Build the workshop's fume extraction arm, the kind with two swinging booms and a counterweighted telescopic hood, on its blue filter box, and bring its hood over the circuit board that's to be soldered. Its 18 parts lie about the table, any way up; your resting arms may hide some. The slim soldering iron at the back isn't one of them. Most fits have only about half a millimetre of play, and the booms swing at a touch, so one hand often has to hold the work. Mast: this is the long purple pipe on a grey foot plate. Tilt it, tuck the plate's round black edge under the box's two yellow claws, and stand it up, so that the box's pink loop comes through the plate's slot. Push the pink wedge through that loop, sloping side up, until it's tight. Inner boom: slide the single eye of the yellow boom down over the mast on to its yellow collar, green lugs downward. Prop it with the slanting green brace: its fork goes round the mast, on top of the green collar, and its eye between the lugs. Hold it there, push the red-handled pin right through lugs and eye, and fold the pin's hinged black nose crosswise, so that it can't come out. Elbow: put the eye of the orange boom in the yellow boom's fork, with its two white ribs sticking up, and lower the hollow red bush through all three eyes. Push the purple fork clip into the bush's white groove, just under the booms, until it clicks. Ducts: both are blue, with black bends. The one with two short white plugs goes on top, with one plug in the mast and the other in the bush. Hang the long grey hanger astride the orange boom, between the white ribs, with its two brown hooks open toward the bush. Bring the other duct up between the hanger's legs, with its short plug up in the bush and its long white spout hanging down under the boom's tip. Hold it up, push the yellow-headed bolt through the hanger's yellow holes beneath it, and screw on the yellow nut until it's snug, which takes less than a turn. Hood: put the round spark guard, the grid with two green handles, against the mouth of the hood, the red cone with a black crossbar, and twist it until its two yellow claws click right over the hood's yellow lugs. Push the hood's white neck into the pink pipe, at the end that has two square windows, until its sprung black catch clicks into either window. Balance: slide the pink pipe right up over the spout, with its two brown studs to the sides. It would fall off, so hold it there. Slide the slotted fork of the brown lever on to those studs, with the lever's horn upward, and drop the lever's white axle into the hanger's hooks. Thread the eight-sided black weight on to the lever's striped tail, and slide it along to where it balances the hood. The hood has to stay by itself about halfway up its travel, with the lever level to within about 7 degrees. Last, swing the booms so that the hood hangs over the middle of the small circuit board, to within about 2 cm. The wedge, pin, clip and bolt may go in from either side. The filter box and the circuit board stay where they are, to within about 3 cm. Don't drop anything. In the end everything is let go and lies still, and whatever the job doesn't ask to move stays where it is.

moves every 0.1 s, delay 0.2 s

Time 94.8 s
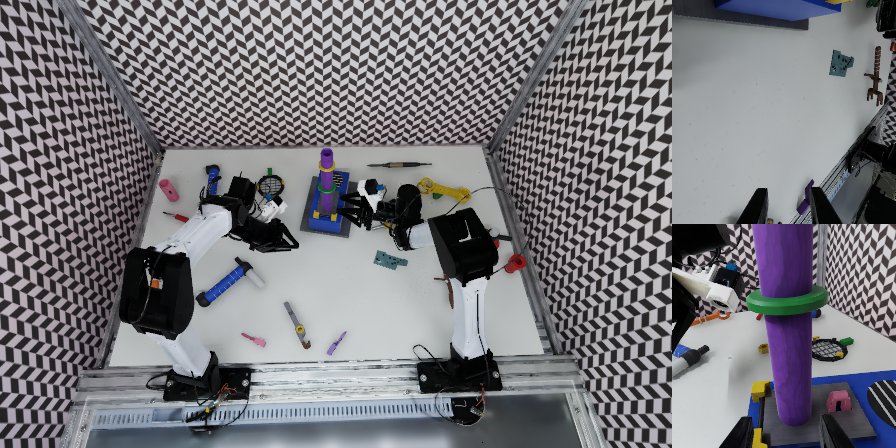C561 R503705379403504522522506597042 L474708346572569497568428489028

R540500487483521487517 L482513480493475515500
R542506486480521486509 L481513480493475515500
R542509486479521486500 L480513480492474515500
R543510485478521486500 L479514479491474515500
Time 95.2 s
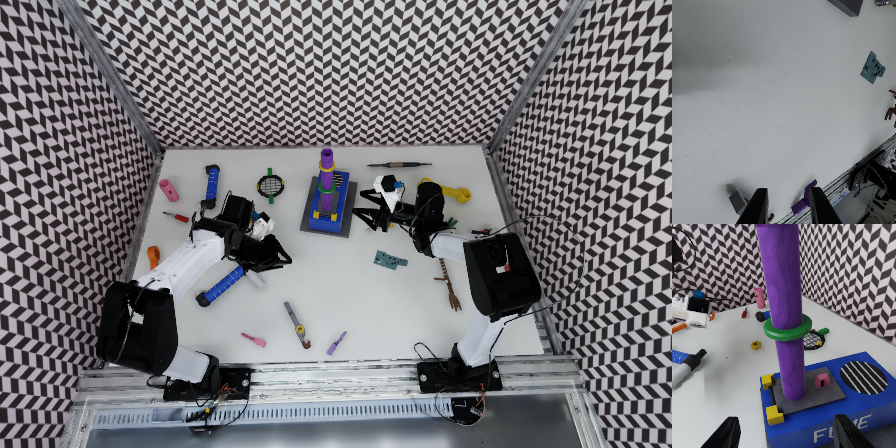C561 R516693373409516539541510591059 L469711335561579506578439513028

R543511483478521486500 L479514478491474516500
R544512481477522487500 L478514475490474516500
R545512479477522487500 L477515473489474516500
R545510479477522487500 L475516471489473517500
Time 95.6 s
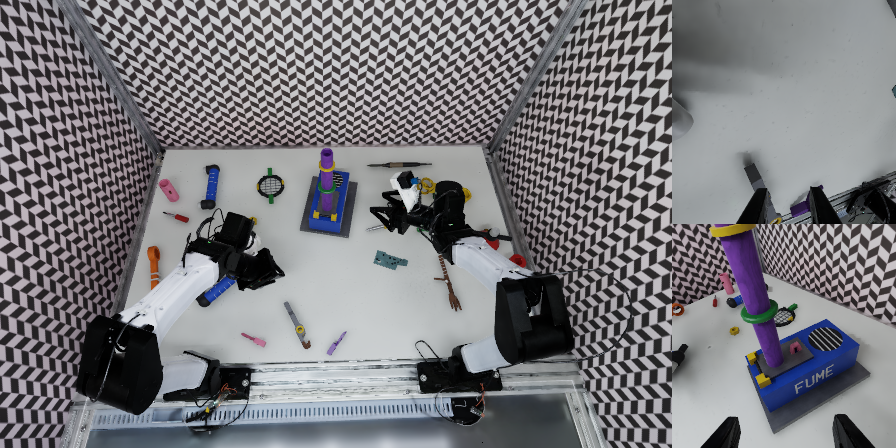C561 R528687369422533554560515578059 L464713326549586512579450535028

R545506480478521487500 L474516470489473517500
R544500481479521487500 L473516469489472517500
R544497480480521487500 L472515469489472518500
R532502485484515490500 L477512479491479514500
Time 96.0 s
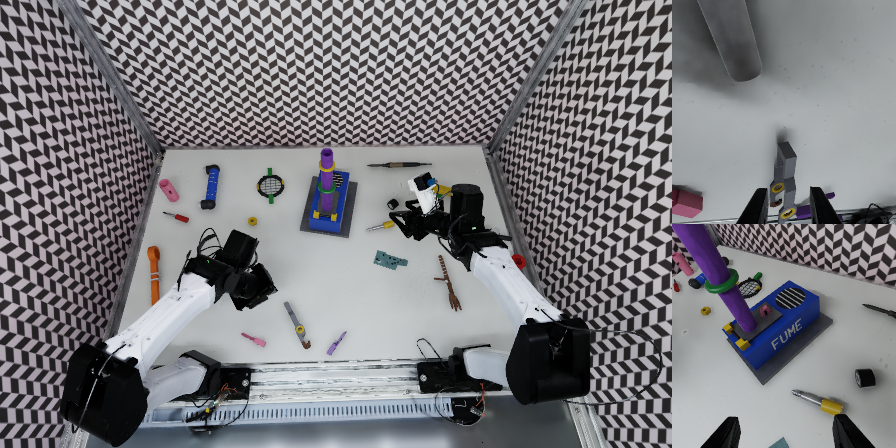C561 R540686364437549560575519563059 L460715317537592513575462554028

R532502484483515491500 L477512478491479515500
R535501482482517490500 L475512476491478515500
R529499487487514492500 L480511479493483513500
R531494485487515492500 L480510481494483513500
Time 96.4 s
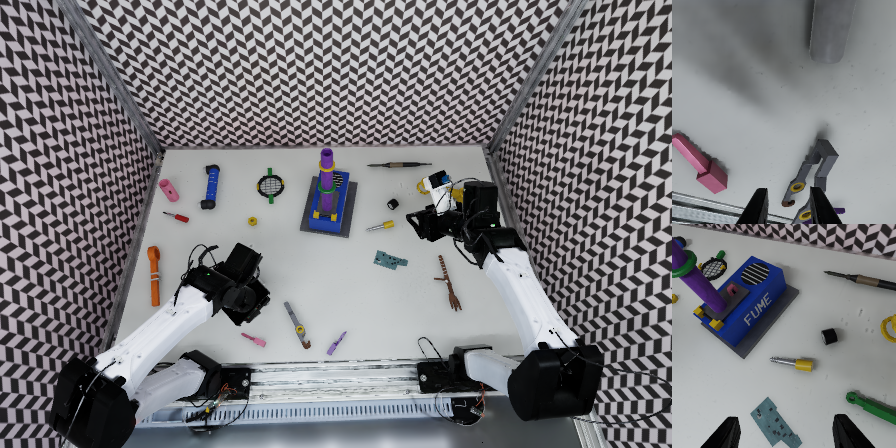C561 R552683359456565562588516545059 L455717308524597510564476573028

R535494482486517491500 L480509483494484513500
R541490481484520490500 L482509484495486512500
R541490481484520489500 L483508486495488511500
R532496483486516492500 L486506491496491509500
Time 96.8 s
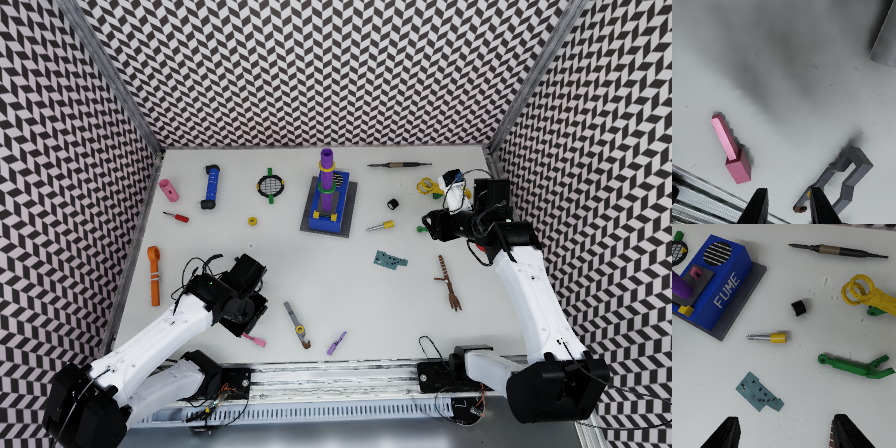C561 R561680355472575559594512531059 L452719303515599507555485582028

R527501484486514493500 L487506493497493508500
R524505487486512494500 L488505494498494508500
R523502490488512494500 L489505494498496508500
R521501492490510495500 L489505495498496507500
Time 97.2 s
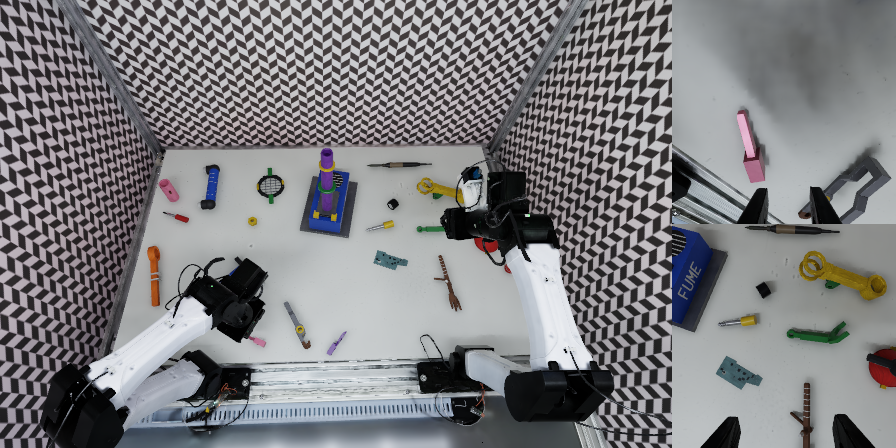C561 R570675350487582555599505516059 L451720300511599506549490587028

R517501493492509496500 L489505496498497507500
R513502496493507497500 L490505496498497507500
R509503500495505498500 L489505494497496508500
R506504502496504499500 L488505492497495508500
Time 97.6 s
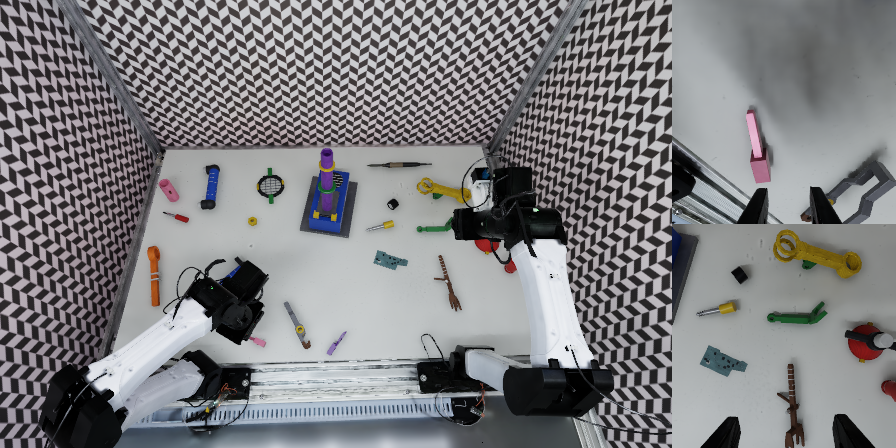C561 R575674347495586550600501508059 L450720299510599505547491588028

R505504504497503500500 L488505493497496508500
R504503504498503500500 L488506492497495508500
R504502505498503500500 L488505491497495509500
R503502504 L488505492497495508500
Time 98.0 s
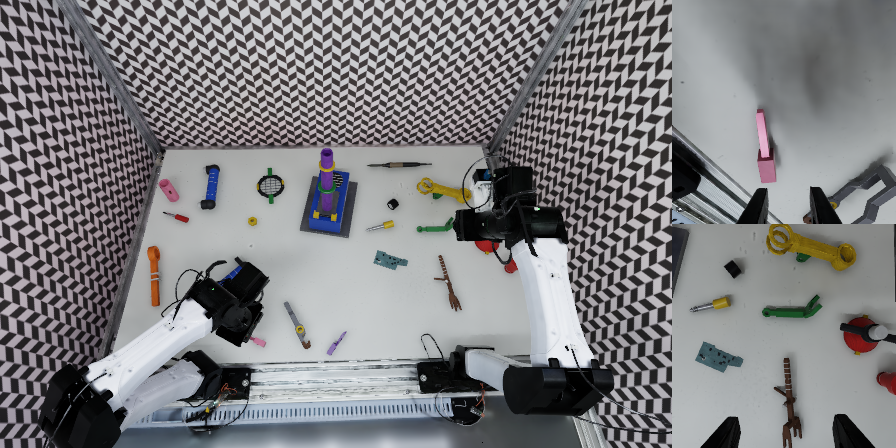C561 R576674346497588548600500506059 L449720297508600504544493590028

R502500503 L488504494498496508500
L489504496498498507500
L490504497498499507500
L490504498498499506500
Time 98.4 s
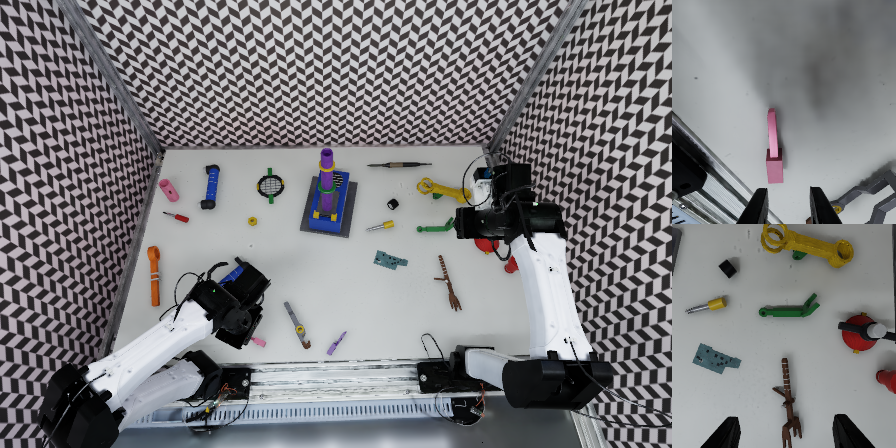C561 R577675347498589546600500504059 L449721296506600502541495591028

L491504498499499506500
L492504498499499506500
L494503498499500504500
L497502499
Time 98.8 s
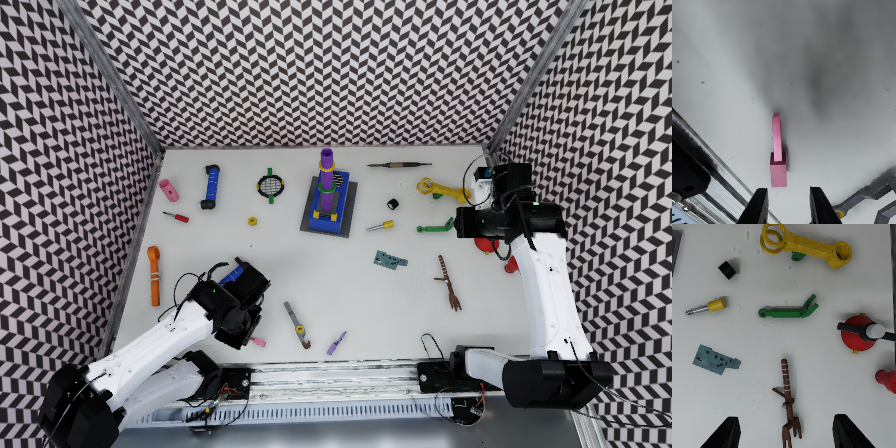C561 R577675347499588547600500503059 L447721295504600502540497592028

hold
hold
hold
hold
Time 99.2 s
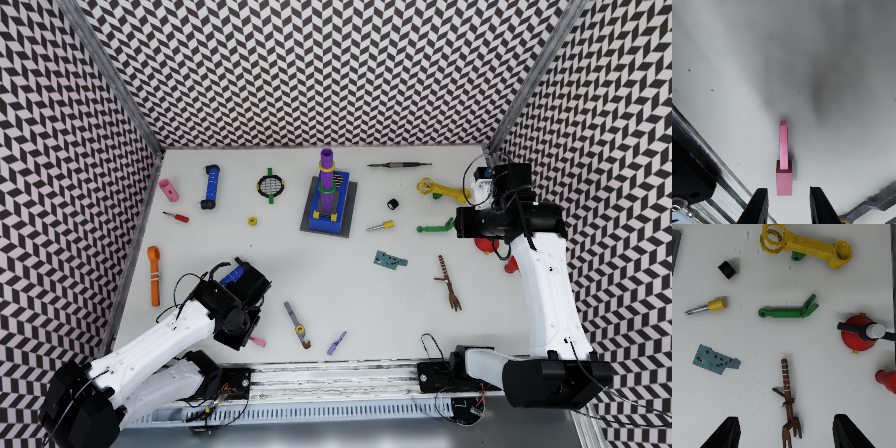C561 R577675347499588547600500503059 L446722295501600501540499592028

L500505499
L500509499499500500500
L501513499
L503514501
L505514503
L506514505502500498500
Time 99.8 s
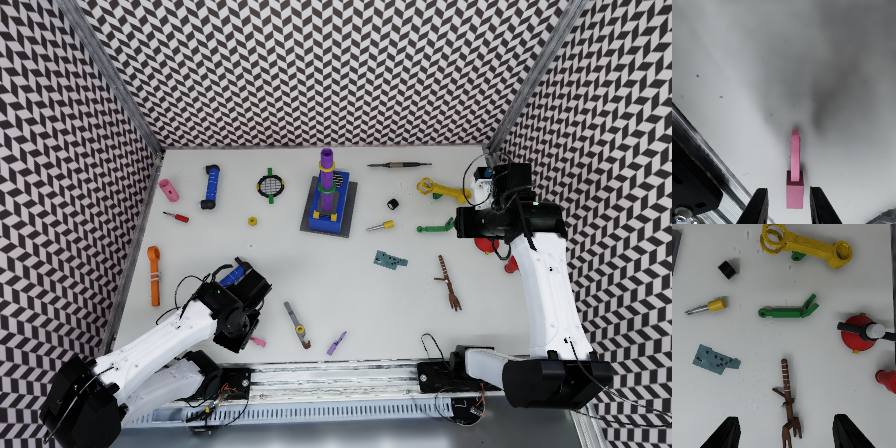C561 R577675347499589547600500503059 L445725293498600498540502592028

L507509506503500498500
L507508506503500498500
L506507506503500497500
L505508505503499498500
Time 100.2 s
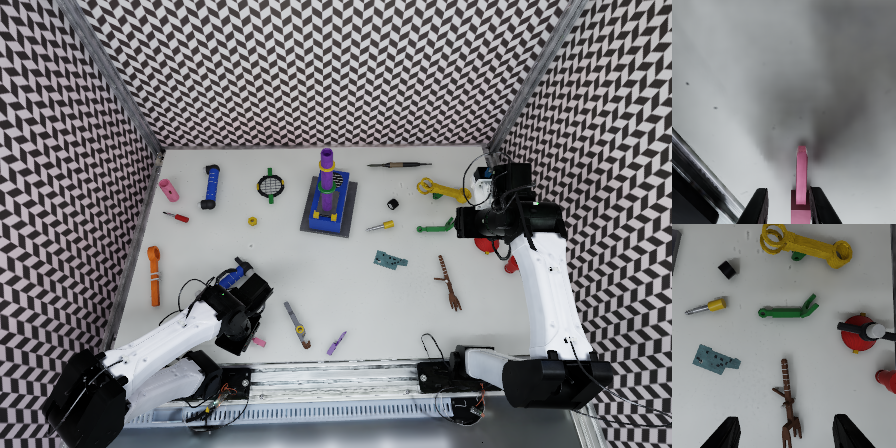C561 R577675347499589547600500503059 L445729293498600498540503591028

L504506505502499498500
L505506506502499498500
L505507506502499498500
L504508505502500498500
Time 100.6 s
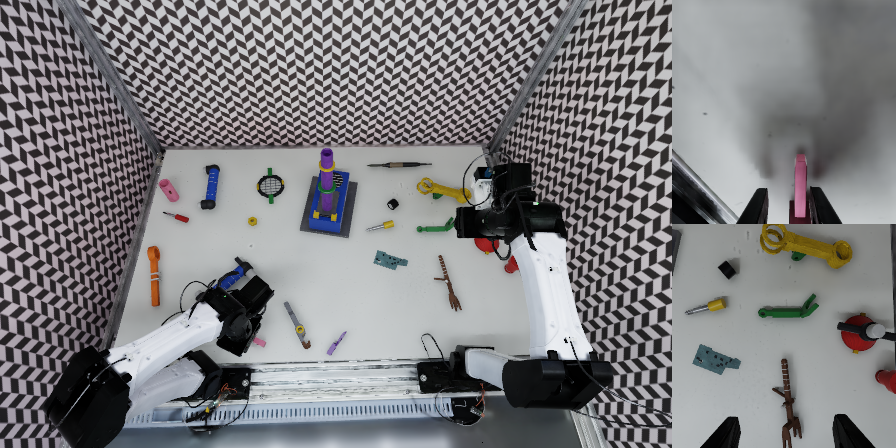C561 R577675347499589547600500503059 L445732293498600498540502592028

L504505505502500498500
L505502505503500497500
L505500505503500498500
L504500504502500498500
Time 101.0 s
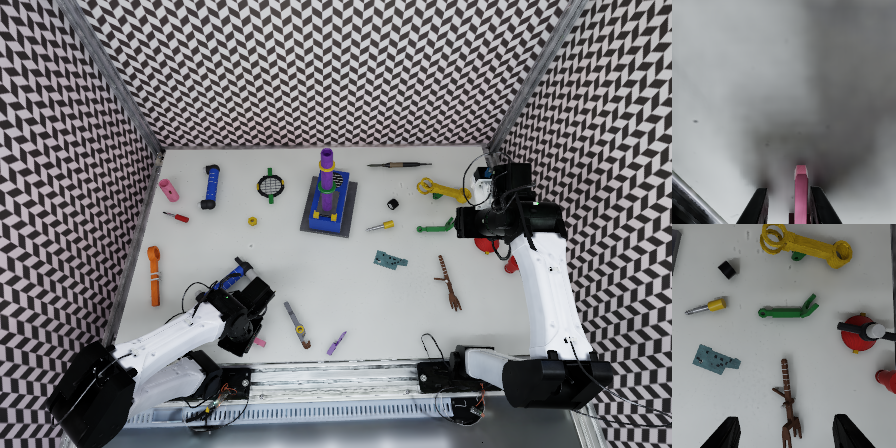C561 R577675347499589547600500503059 L445734293498600498540502592028

L504499504
L503499504
L504499504
L503499504
L502499503
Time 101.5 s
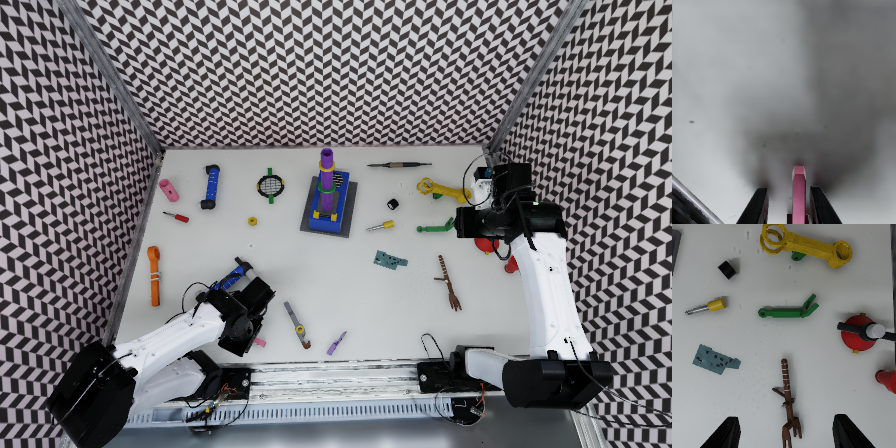C561 R577675347499589547600500503059 L445734293498600499540502592028

hold
hold
hold
hold
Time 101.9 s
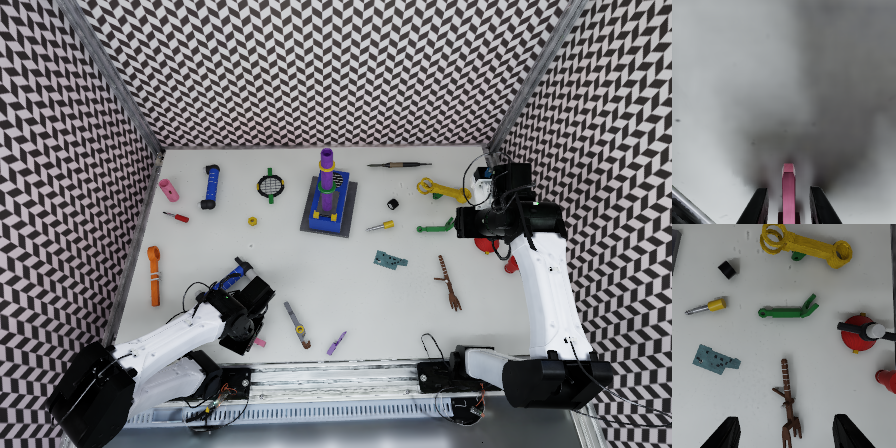C561 R577675347499589547600500503059 L446734294500600500540500592028

L500500499500500500473
L500500499500500500473
L500500499500500500490
L500500499499500500495
L500500499499500500495
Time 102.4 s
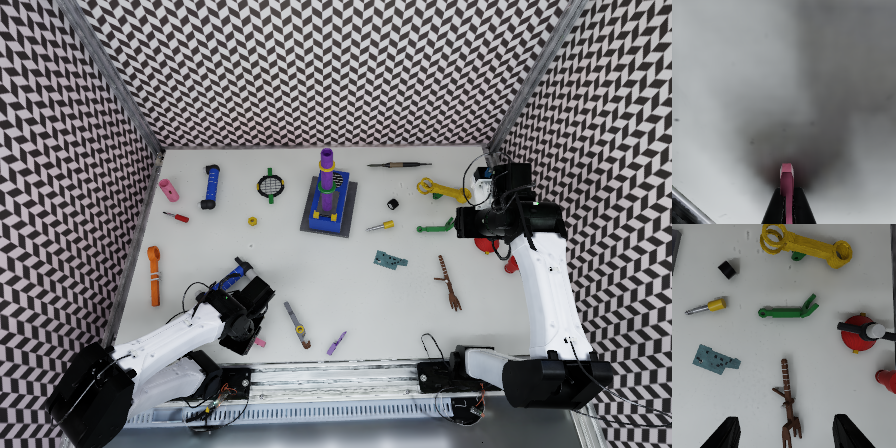C561 R577675347499589547600500503059 L446734294500600501540499592007

L500500499499500500495
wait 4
R491503501503495499475 L500494499
R482505501507491499475 L500487500
R471508501512485498486 L506479509503499497495
R463509500516481497500 L513473519507499494495
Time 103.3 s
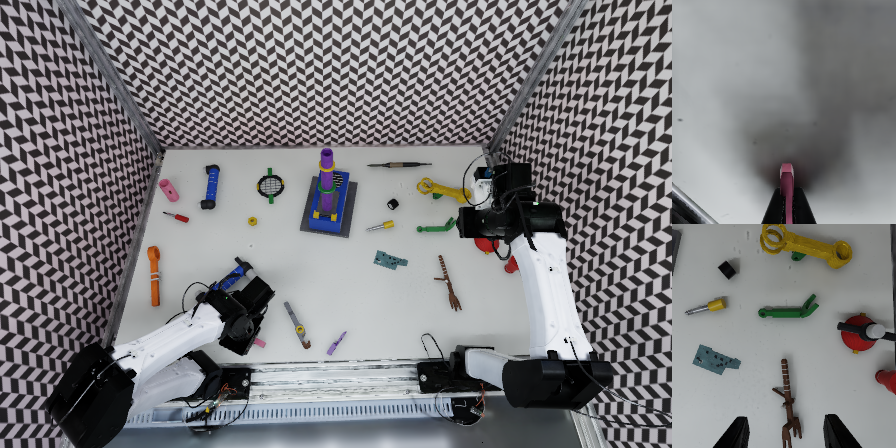C561 R577675347498588547600500504041 L446733294499600500540500592007

R464505503518481497500 L519474528510500491495
R468502506518482497500 L523476533512500489495
R472500508517484497500 L524479535512501489495
R472501507517485497500 L528479539514501487495
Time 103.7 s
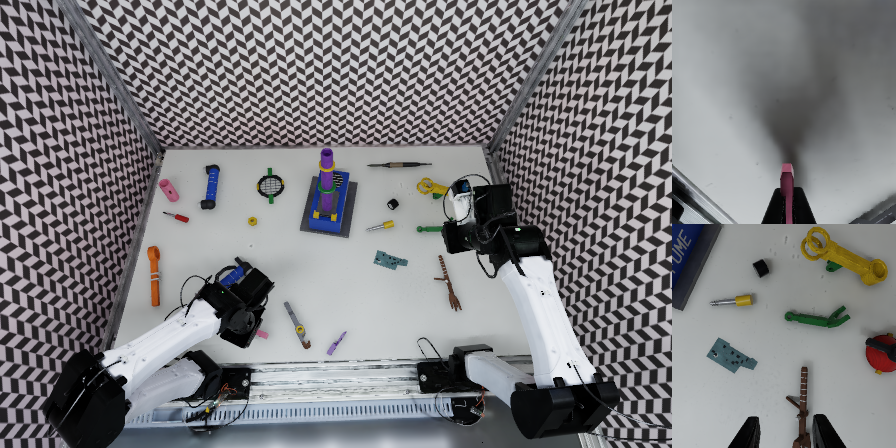C561 R568679344491584553598498520034 L448727298503600505539494592007

R472501505517485497500 L531478543515502486495
R473501505517486497500 L531478543516502486495
R474500506517486497500 L533477545517502485495
R473500506517485497500 L534475547518502485495
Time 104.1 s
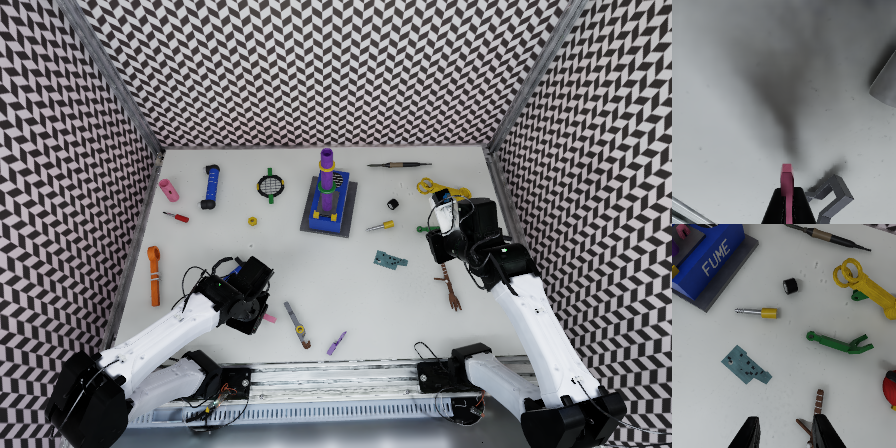C561 R558682344482576563593492536034 L454722308513598516537481591007

R473500506516486498500 L534474547517502485495
R472500505517485498500 L535472548518502484495
R471499506518485498500 L536471549519501484495
R472499505517486498500 L535471548519501484495
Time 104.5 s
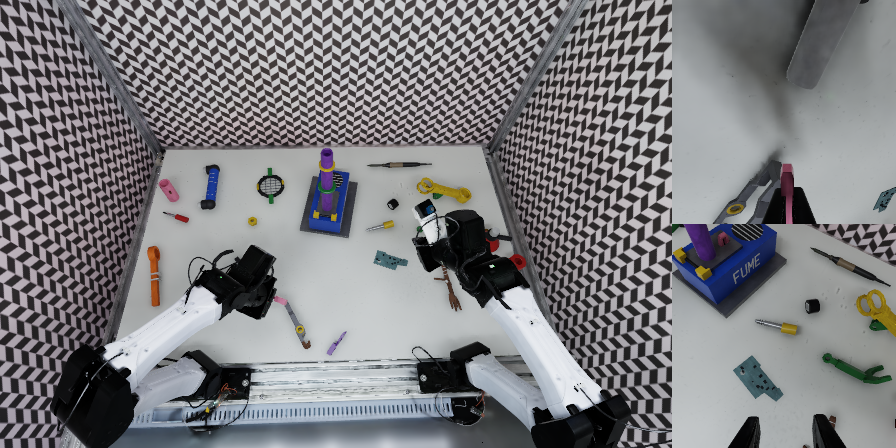C561 R551684343475570567587486547034 L460718317522594526535468588007

R471498505518486499500 L536469549519502484495
R470497505518485499500 L536466551520501483495
R471497505518486499500 L535465550521502483495
R470496505518485499500 L536463551521502482495
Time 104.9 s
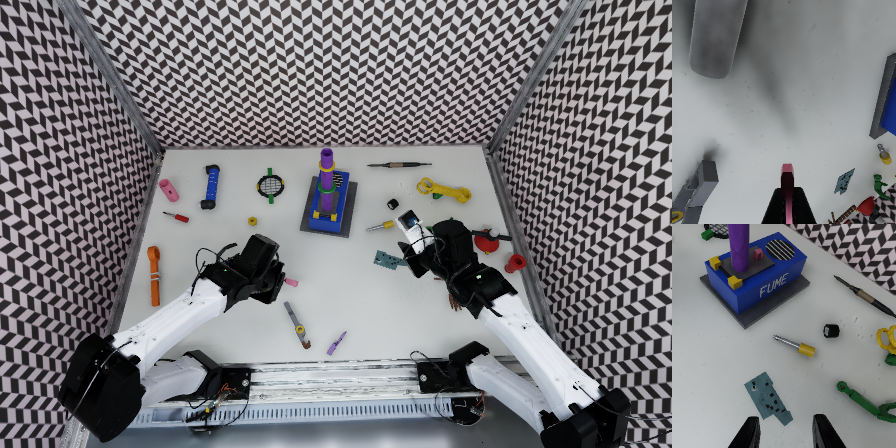C561 R541687342464562570577478559034 L468714330532587538530452583007

R468497504518485500500 L536462551522502482495
R469499503517485500500 L536460551522501483495
R464501502518482499500 L528464539518501486495
R459500501520480499500 L520468528515501489495
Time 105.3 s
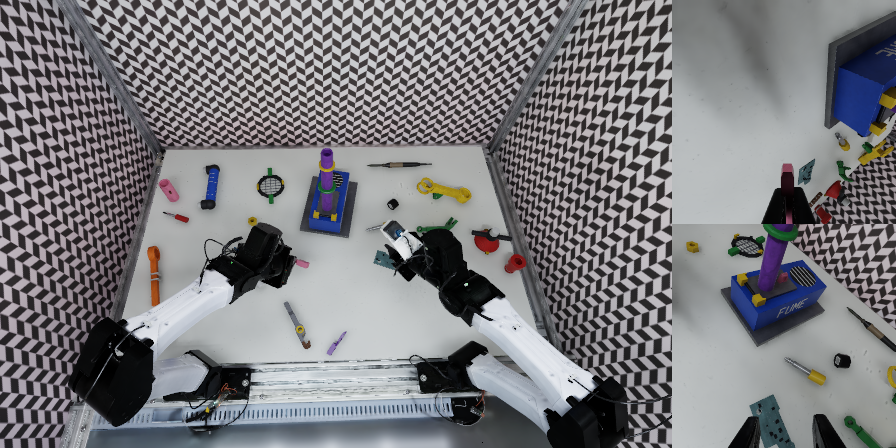C561 R534688343456554572569469565034 L474710340540578547524441577007

R454500499522477499500 L514473519511501491495
R454499497523476500500 L511477515509501493495
R454496496524476501500 L510479514508501494495
R454493495525475501500 L509480513508501494495
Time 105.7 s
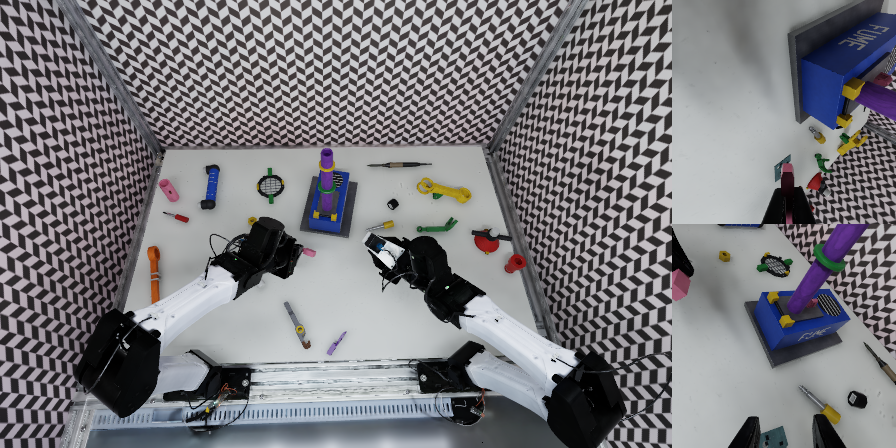C561 R522693342444546568553457573034 L479706346546571554521433571007

R456491494525476502500 L508482512507501495495
R460490494523478502500 L506487509505500497495
R466489493520481503500 L504493505503500498495
R472489493518484503500 L502498502
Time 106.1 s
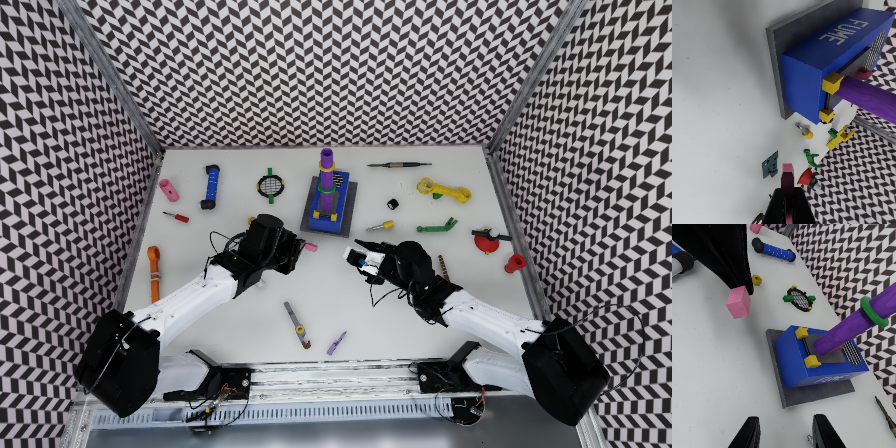C561 R510697342430537561535444575034 L480702349548566557518428567007

R477490492515486503500
R480491492513488503500 L500503498
R483493492510490503500 L499503498
R484493492509491502500 L499503498
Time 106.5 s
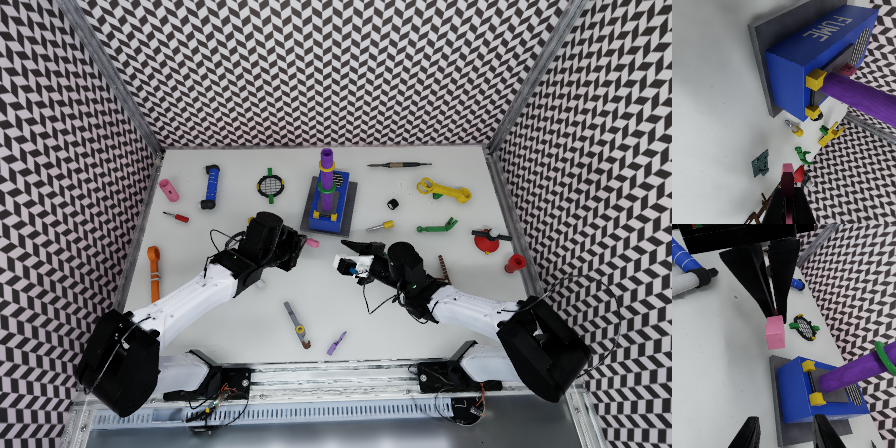C561 R503697341422530555525434571034 L481700350550564559517426565007

R485493493508491502500 L499503498
R485493493508491502500 L499503498
R486493494508492503500 L499503498
R488490495507494503500 L499503498
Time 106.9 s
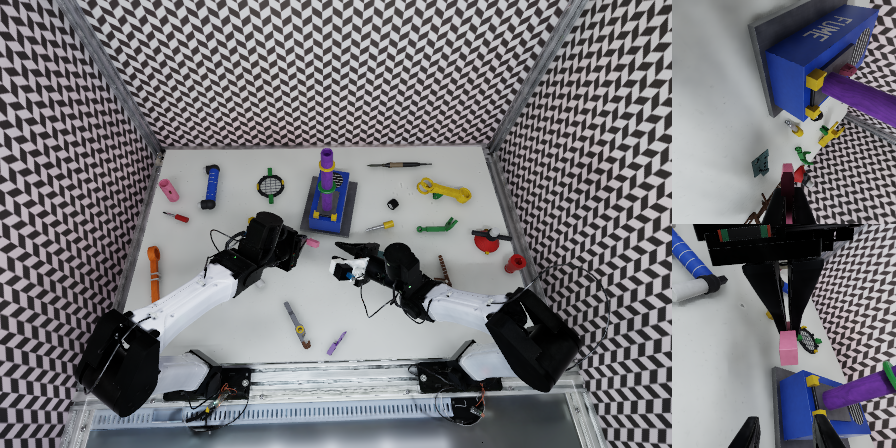C561 R500698340419528552520431569034 L481700350550564559517426565007

R490488496506495504500 L499503498
R492487496505496504500 L499503499
R493488496505496503500 L499503499
R494490496504497503500 L499503499
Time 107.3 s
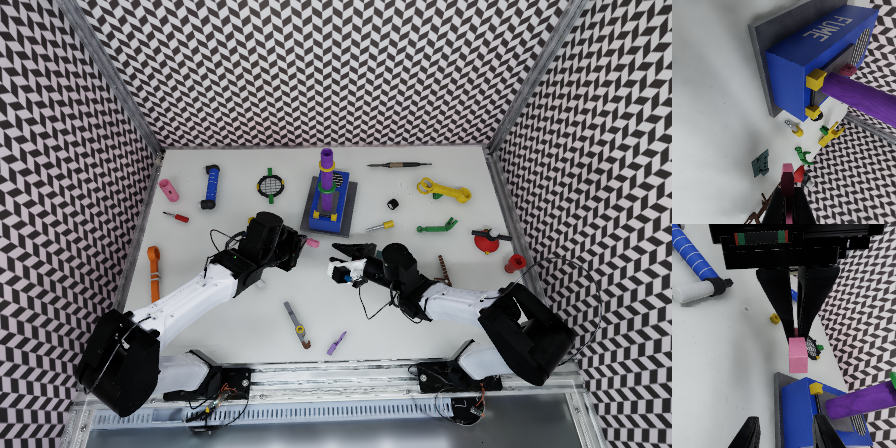C561 R498699340417526550518429568034 L481700350550564559517426565007

R494491496504497503500 L499503498
R495492497503498503500 L499503498
R497495498502498502500 L499503499
R498498499 L499502499
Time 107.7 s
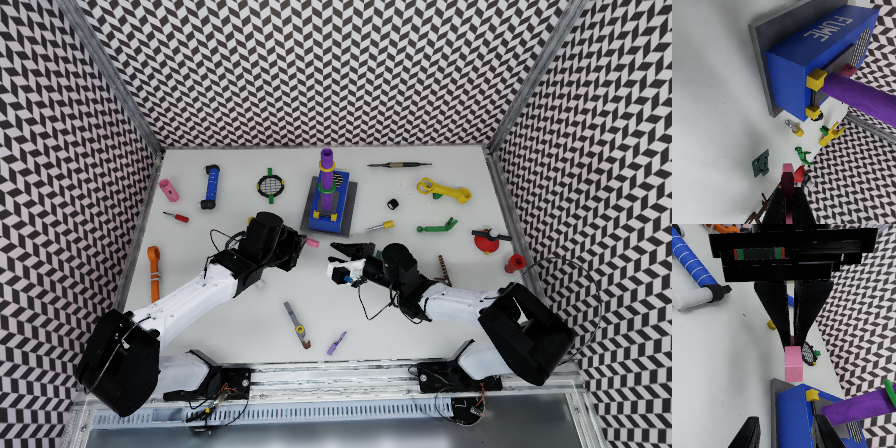C561 R497697339416524549518428567034 L481700350549564559517426566007

L499502499
L500502499
hold
hold
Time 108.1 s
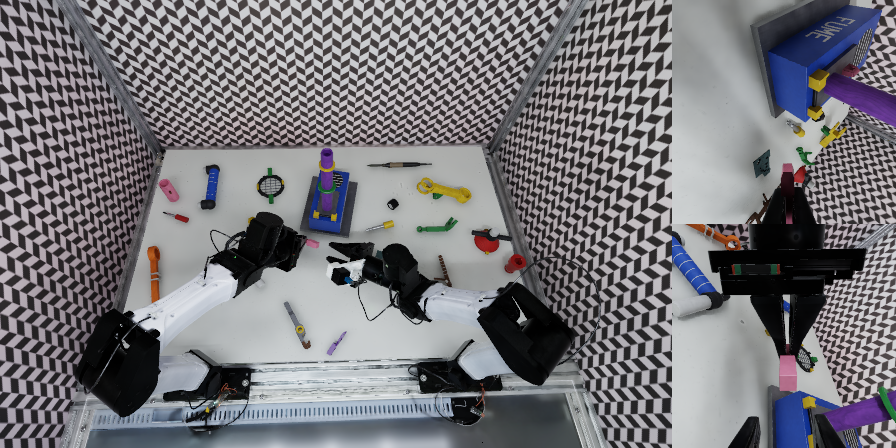C561 R496696339415522548518427566034 L481701350549564559517427566007

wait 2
R495502504
R489503507
R484504510
R484503511
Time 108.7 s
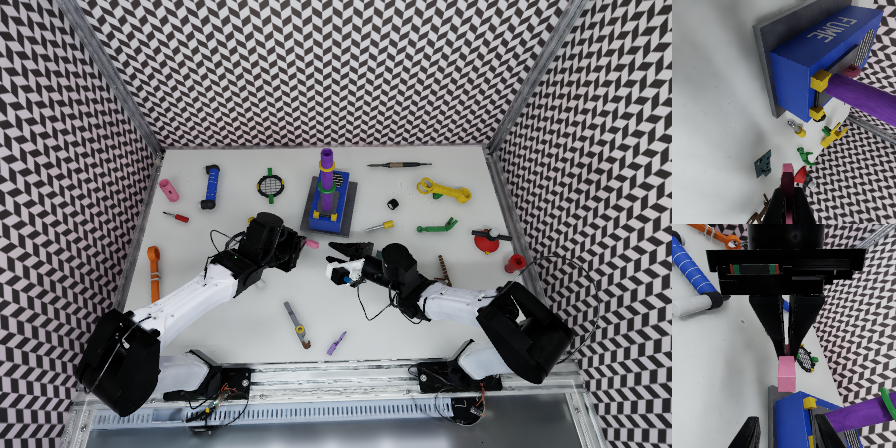C561 R495696339415522547518427566034 L481701350549564559517427566007

R490500509
R493499509
R494499508
R493501508
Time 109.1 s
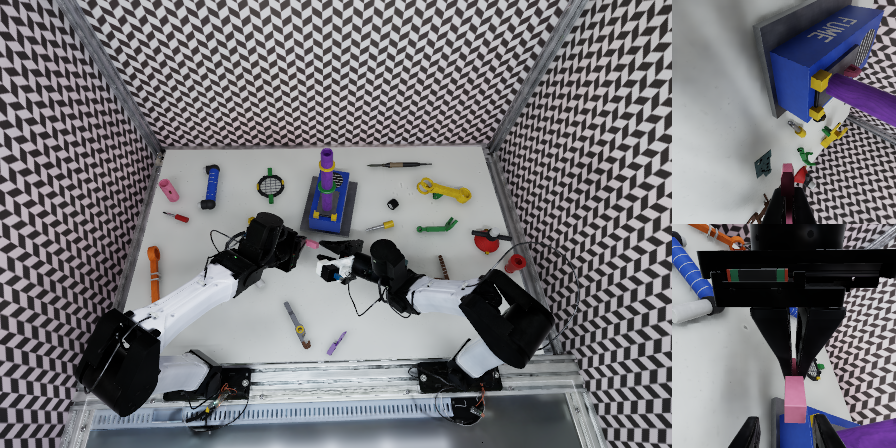C561 R490698341414523545516427567034 L481701350549565558517427566007

R494501508
R495501508
R495500508
R495501508
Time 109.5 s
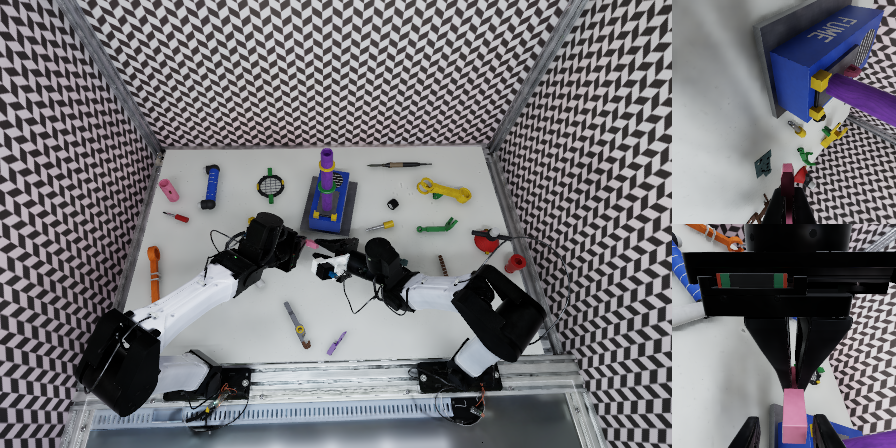C561 R487698343414522545516427566034 L481701350549565558517427566007

R498501506
R500500504
R502500503
R502499503
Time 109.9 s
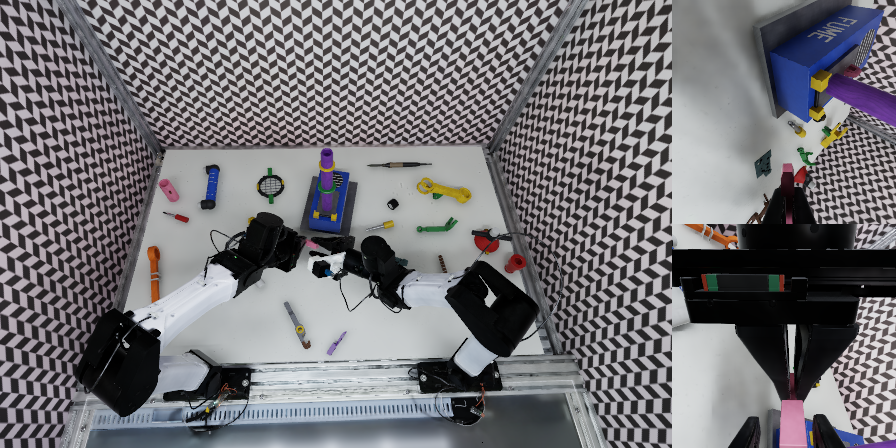C561 R485699344414522545516427566034 L481701350549565558517427566007

R502499503
R502499503
R502499502
R501500502
hold
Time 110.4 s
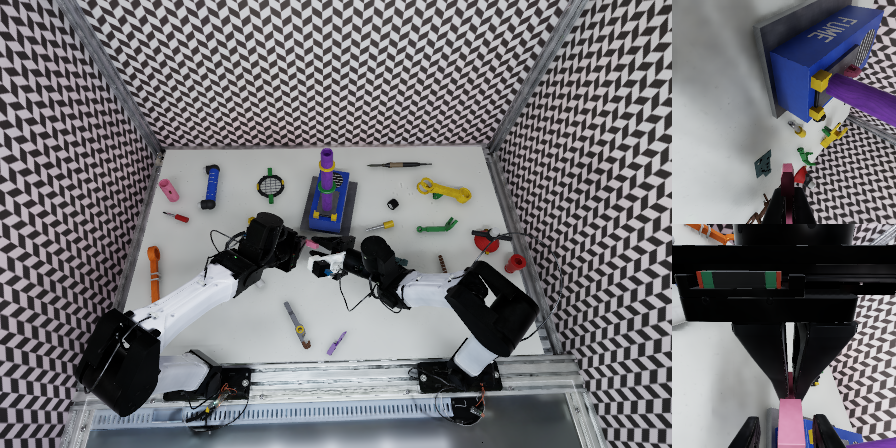C561 R486699344414522546517427566034 L481701350549565558517427566007

hold
hold
R500500499499499500466
R500500499499499500466
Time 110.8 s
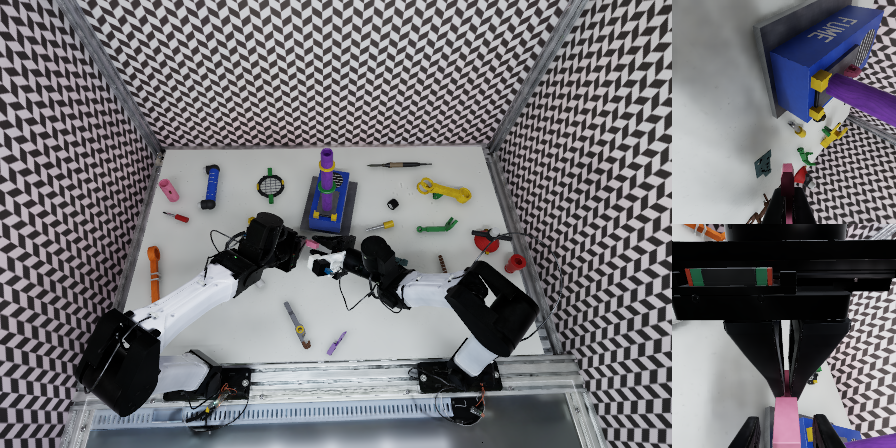C561 R486699345415522548518427566034 L481701350549565558517427566007

R500500499499499500487
R500501500500500500488
R500501500500500500488
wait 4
L500499500501500500514
L500499500501500500514
L500499500500500500511
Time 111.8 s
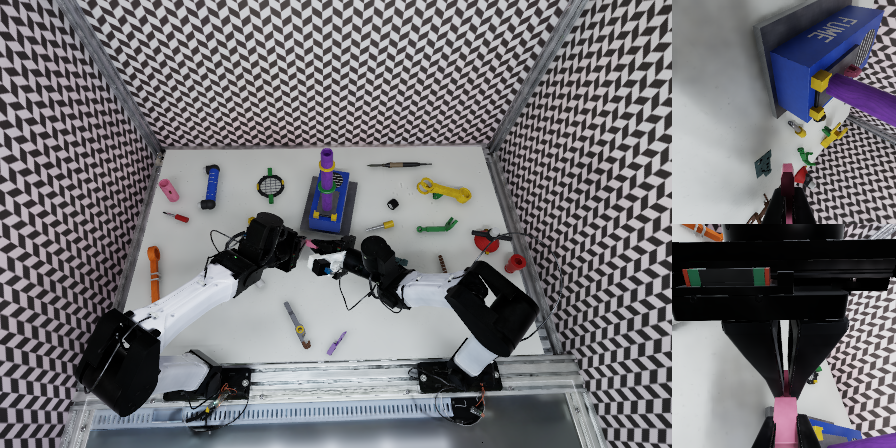C561 R486699345415522548518427566013 L481701350549565558517427566007

hold
hold
hold
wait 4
L497498497
